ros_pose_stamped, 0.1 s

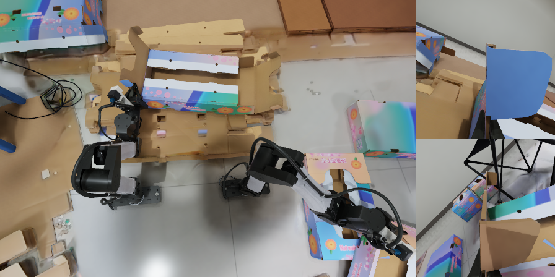R -213 -634 268, -32 -94 -11, -71 31 -63, 3. L 388 192 232, 98 -7 16, -13 -90 41, 3. Camera -151 -29 1017, 36 -6 -93, -8 -100 3
right_pose: {position: {x: -0.2134, y: -0.6345, z: 0.2682}, orientation: {x: 0.202, y: -0.716, z: 0.549, w: 0.381}}
right_gripper: {position: 0.0030}
left_pose: {position: {x: 0.3885, y: 0.1921, z: 0.2319}, orientation: {x: 0.638, y: 0.115, z: 0.737, w: 0.191}}
left_gripper: {position: 0.0031}

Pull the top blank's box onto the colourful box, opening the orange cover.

right_pose: {position: {x: -0.2031, y: -0.6373, z: 0.2756}, orientation: {x: 0.268, y: -0.694, z: 0.497, w: 0.446}}
right_gripper: {position: 0.0000}
left_pose: {position: {x: 0.3885, y: 0.1921, z: 0.2318}, orientation: {x: 0.639, y: 0.115, z: 0.737, w: 0.190}}
left_gripper: {position: 0.0000}
